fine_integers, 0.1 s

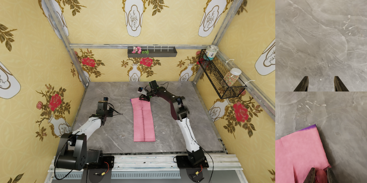R 509 21 28, 11 76 -64, 99 -15 -1, 19. L 350 284 84, 69 1 -72, 1 -100 -1, 39. Camera -122 50 877, 64 0 -77, -1 -100 0
50926,2079,2813,-18401,-15798,-8589,1877,34977,28368,8401,-29074,-166,-11629,3928

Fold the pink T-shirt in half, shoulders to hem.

50737,1907,2335,-18560,-15804,-8305,0,34985,28367,8408,-29072,-166,-11635,3980
